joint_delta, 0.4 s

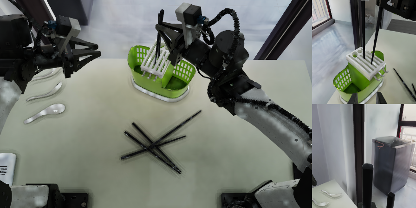R joints 30 89 66 27 -21 1, 398 -13 370, 63 77 7, 77 -64 0, 7. L joints 0 84 73 -25 64 32, 366 160 317, 36 -89 -26, -93 -38 0, 20. Camera -21 2 840, 41 -1 -91, 0 -100 1

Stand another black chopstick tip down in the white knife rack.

R500512501496498498493 L500500500500500500501
